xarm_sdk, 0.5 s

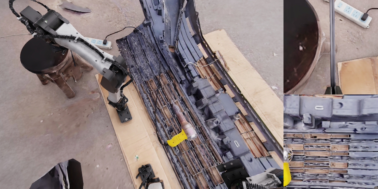R 272 -263 331, 48 2 -88, 3 -100 0, 94. L -122 485 342, 4 56 -83, 100 -4 2, 4. Camera 7 -81 888, 15 35 -92, 92 -38 0
right.set_servo_cartesian([272.0, -262.8, 331.2, -179.7, -28.9, 1.4])
right.set_gripper_position(850)
left.set_servo_cartesian([-121.6, 485.4, 342.4, 178.9, -34.1, 88.3])
left.set_gripper_position(36)

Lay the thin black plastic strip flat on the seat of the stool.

right.set_servo_cartesian([272.0, -262.7, 331.3, -179.7, -28.9, 1.4])
left.set_servo_cartesian([-178.1, 519.5, 327.1, 180.1, -32.0, 92.7])
left.set_gripper_position(0)
